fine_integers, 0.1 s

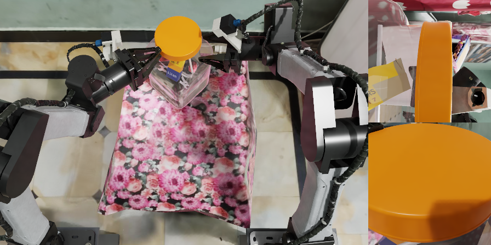R 464 -80 202, 17 95 -28, 98 -17 2, 58. L 431 38 233, 59 -80 -7, 5 -5 100, 19. Camera 32 -37 919, 32 1 -95, 0 -100 -1
46388,-8007,20156,-15537,-13210,-11884,5836,43093,3816,23342,15754,5284,4799,1947

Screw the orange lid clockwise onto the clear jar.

46165,-7823,18825,-16076,-13077,-11438,5838,42825,3856,22937,16135,3177,2511,0
